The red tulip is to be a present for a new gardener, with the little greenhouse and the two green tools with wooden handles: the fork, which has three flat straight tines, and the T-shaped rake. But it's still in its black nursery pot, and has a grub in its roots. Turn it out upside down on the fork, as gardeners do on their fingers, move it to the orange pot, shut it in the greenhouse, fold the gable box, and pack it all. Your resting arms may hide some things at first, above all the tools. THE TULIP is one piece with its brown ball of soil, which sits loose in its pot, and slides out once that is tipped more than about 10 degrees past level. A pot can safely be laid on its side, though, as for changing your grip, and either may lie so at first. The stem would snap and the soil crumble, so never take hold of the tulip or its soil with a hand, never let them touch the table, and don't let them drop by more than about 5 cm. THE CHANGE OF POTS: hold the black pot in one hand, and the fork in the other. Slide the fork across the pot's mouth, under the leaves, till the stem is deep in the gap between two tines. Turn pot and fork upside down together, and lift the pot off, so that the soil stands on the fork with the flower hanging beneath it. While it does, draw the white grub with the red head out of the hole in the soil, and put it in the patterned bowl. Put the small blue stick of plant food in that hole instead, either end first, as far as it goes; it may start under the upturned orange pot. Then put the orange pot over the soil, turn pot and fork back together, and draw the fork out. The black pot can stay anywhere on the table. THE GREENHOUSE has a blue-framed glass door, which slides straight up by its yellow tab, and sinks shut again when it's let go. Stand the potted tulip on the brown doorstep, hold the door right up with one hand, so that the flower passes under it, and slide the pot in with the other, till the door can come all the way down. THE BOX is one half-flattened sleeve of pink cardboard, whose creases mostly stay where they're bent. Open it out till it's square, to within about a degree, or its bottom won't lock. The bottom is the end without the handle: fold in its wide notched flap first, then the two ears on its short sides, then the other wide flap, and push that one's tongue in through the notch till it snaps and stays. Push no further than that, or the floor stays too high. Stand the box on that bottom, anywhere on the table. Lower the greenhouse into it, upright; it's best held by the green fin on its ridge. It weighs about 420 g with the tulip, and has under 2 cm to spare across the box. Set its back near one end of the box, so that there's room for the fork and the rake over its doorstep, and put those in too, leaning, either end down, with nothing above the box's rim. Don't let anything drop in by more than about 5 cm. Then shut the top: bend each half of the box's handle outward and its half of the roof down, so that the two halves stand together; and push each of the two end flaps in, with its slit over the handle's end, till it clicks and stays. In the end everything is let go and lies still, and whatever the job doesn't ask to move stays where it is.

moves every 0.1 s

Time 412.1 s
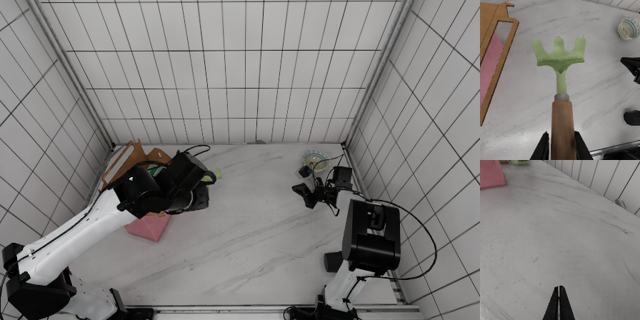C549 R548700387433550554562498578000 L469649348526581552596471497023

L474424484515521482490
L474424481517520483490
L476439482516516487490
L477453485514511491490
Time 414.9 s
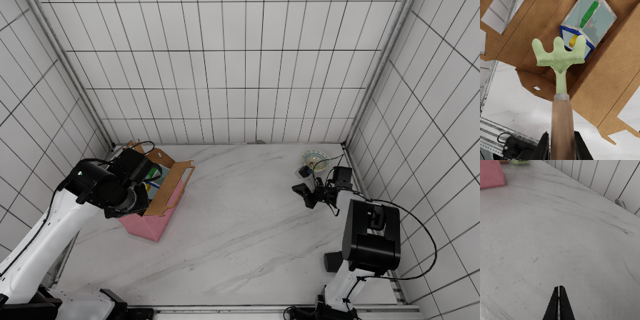C549 R548700387433550554562498578000 L421656345478589539593508535023

L506498502502502495490
L505497503503502495490
L504496504504501496490
L504495504504501496490
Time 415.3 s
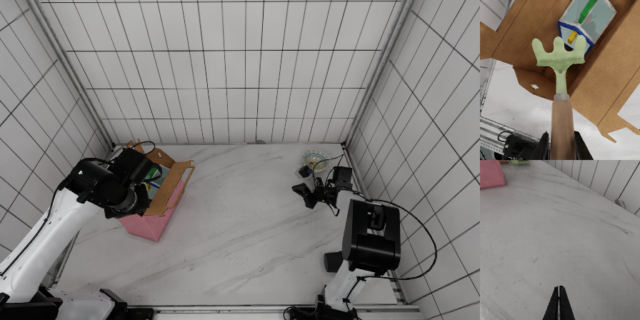C549 R548700387433550554562498578000 L422657345479590538594508534023

L504495504504501496490
L504495504504501496490
L504495504505500496490
L504495504505500496490
L504495504505500496490
L504494504505500496490
L504495504505500496490
L504495504505500496490
L503496506503500495490
L501498508500500494490
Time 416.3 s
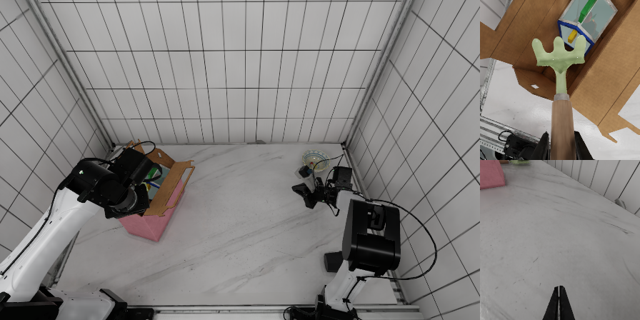C549 R548700387433550554562498578000 L421657345479591536594509534023

L497502508495500492490
L494504507492501490490
L495506507492503488490
L497507507492504487490
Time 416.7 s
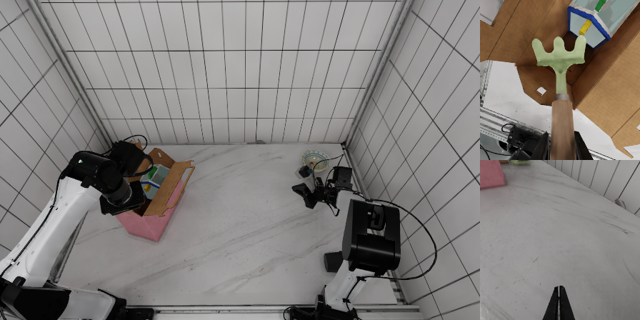C549 R548700387433550554562498578000 L417661347482596523593509536023

L501513508492506488490
L502519509492506489490
L503520510493506489490
L502521510494506490490
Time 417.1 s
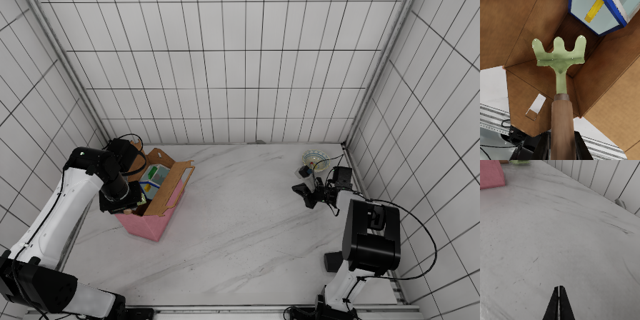C549 R548700387433550554562498578000 L414668348489599510594507533023

L502520512495507490490
L501519512496507491490
L500518513496508492490
L499518512497510493490
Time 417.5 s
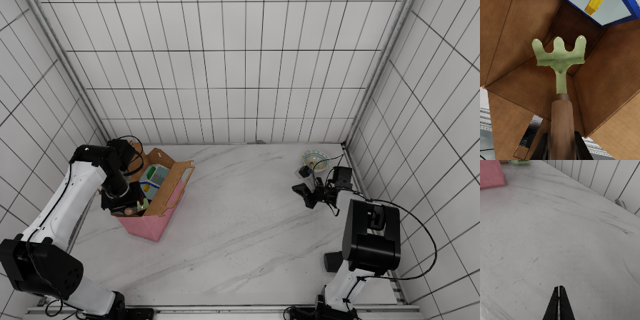C549 R548700387433550554562498578000 L413675351495600500596505528023

L499518512497511494490
L498518510496511494490
L498518508496511495490
L497520508495511495490
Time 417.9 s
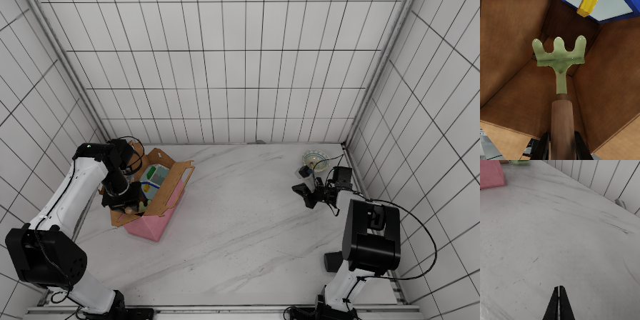C549 R548700387433550554562498578000 L412678353499600496598501518023

L494523508495512498490
L490528509494513501490
L489532510495514502490
L487536511494514503490
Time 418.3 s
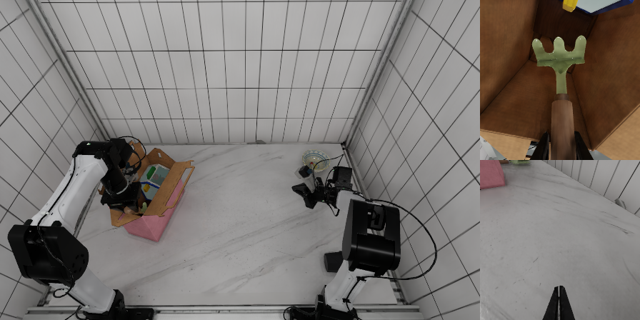C549 R548700387433550554562498578000 L412678353502600493600499507023

L485538513494514503490
L484541514494514504490
L483544516494514505490
L481548518495514505490
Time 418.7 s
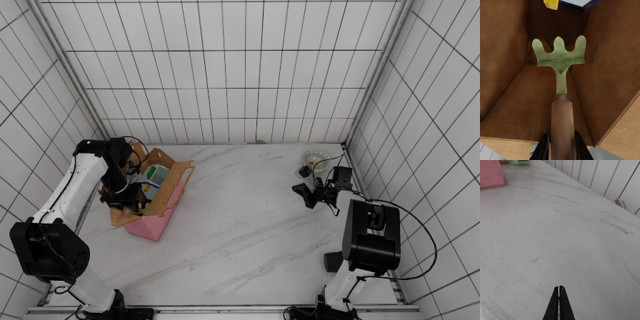C549 R548700387433550554562498578000 L412678353503600491600497496023

L481548518495511506490
L480551519495510506490
L479554520494509507490
L478556520494509507490
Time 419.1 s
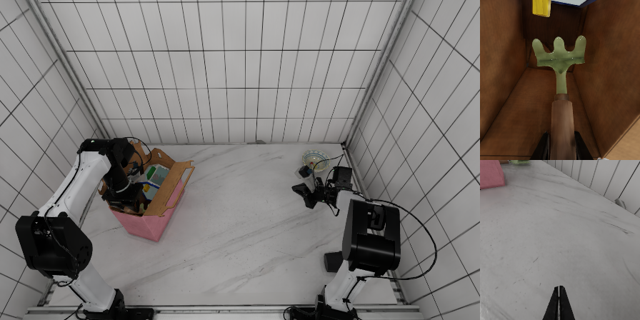C549 R548700387433550554562498578000 L411681355501599488599497488023

L500500500500500500490
L500500500500500500490
L504482494503499499490
L503484495504499499490
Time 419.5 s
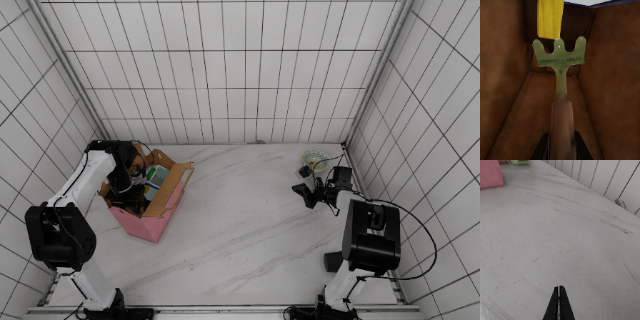C549 R548700387433550554562498578000 L410685356499599483599499487023

L503487496504499499490
L503487496504499499490
L501486500506500499490
L499485503507501500490
L498486507508503500490
L498487510509505499490
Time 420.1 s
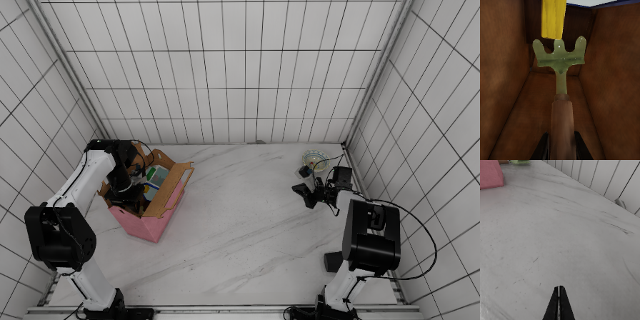C549 R548700387433550554562498578000 L409685357498599484599499486023

L498494507507506499490
L498500504504505499490
L499501503504504499490
L499504503503502499490
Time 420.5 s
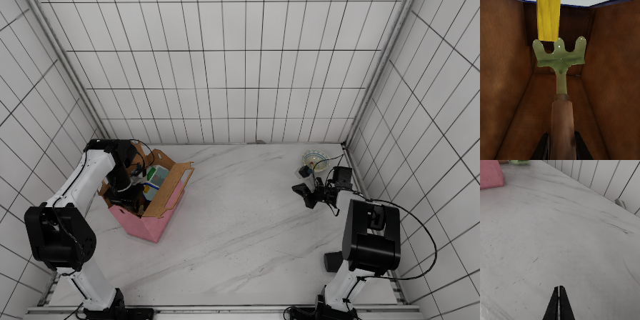C549 R548700387433550554562498578000 L409685357497599485598500481023

L499507503503502499490
L499506504503501499490
L499506504
L499507504502501499490
